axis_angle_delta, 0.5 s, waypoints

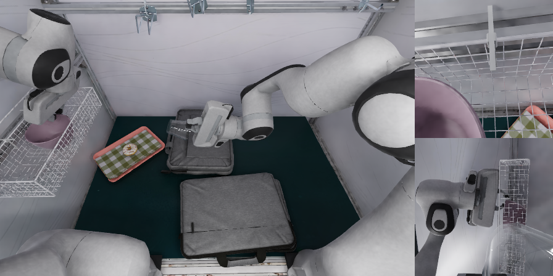R 384 112 338, -18 94 30, 0 30 -95, 5. L 379 517 397, -13 44 -89, 99 0 -14, 24. Camera -60 59 792, 65 -1 -76, -1 -100 0

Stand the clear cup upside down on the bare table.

right position: 0.1 0.0 0.0; rotation: 0.60 -0.74 0.29 0.4; gripper: 0.0
left position: -0.1 -6.0 8.0; rotation: -0.99 -0.09 0.10 9.7; gripper: 7.8
